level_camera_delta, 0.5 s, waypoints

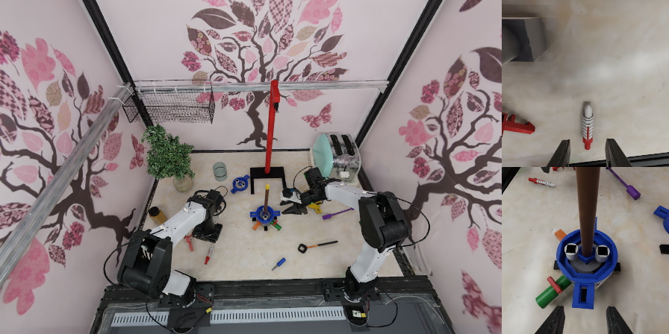R 137 794 435, -79 60 -7, -8 0 100, 35. L -175 830 311, -3 99 -10, 97 0 -25, 29. Camera 894, -1 76 65, 100 1 0

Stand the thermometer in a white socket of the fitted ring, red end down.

R500499500500500500501 L495497486495499501501
